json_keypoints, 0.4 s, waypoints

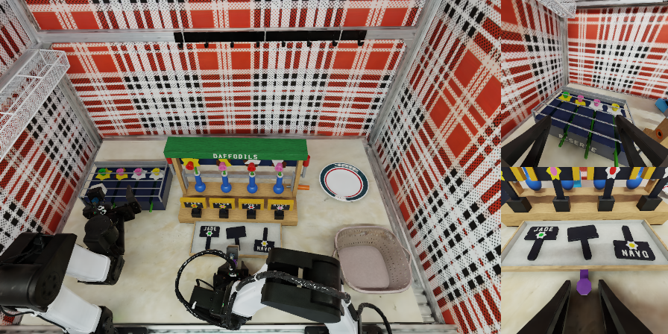R 201 -18 19, 85 -4 -52, -4 -100 0, 39. L 365 342 162, 96 28 -3, 28 -96 7, 93. Camera -130 -72 877, 64 1 -77, 0 -100 -1
{"right": {"points": [98.1, -14.0, 81.7, 201.9, 11.2, 19.5, 199.3, -48.1, 19.4]}, "left": {"points": [249.7, 308.7, 164.5, 380.7, 288.7, 165.6, 348.8, 396.3, 157.4]}}

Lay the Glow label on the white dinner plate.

{"right": {"points": [96.3, -14.5, 93.2, 200.5, 11.6, 31.9, 198.2, -48.1, 31.8]}, "left": {"points": [249.7, 308.6, 164.6, 380.7, 288.6, 165.7, 348.9, 396.3, 157.5]}}
